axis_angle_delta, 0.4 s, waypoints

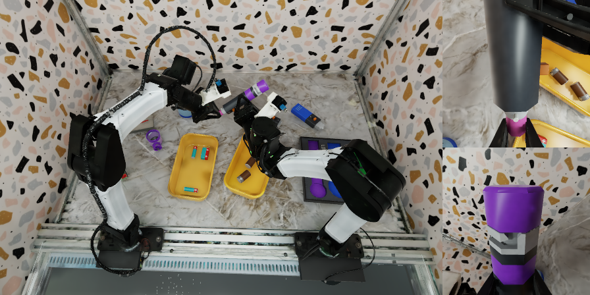R 389 -44 228, 97 23 0, 12 -54 -83, 35. L 375 44 179, 16 -67 -72, -97 -26 2, 18. Camera -136 0 842, 50 3 -87, 3 -100 -2

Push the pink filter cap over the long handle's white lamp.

right position: -0.1 0.1 -0.1; gripper: 2.1
left position: -0.1 0.1 0.1; rotation: -0.69 -0.42 -0.59 0.1; gripper: 3.2
